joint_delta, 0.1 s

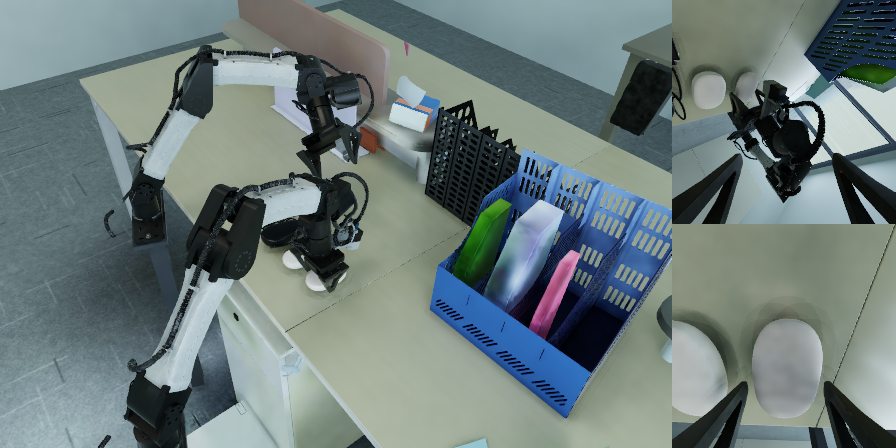R joints 39 135 111 -64 0 16, 358 -22 30, 2 1 -100, 38 -92 0, 77. L joints -5 126 118 -72 59 -58, 438 123 210, 0 -86 -50, 74 -34 58, 93. Camera 159 -808 911, 21 71 -67, 96 -29 0

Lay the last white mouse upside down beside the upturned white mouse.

R498491524467500498501 L500505500501499500501
